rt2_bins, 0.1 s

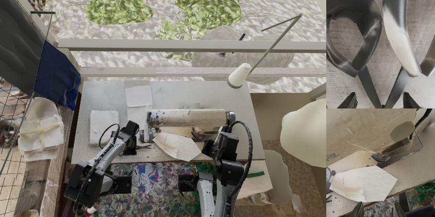R 166 -252 219, 51 -2 -86, -41 -88 -22, 37. L 190 121 14, -2 -13 -99, 100 4 -2, 55. Camera 21 3 1018, 38 -5 -93, -3 -100 4

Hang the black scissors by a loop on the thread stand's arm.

0 129 128 133 124 126 132 151 128 128 127 128 128 128 105
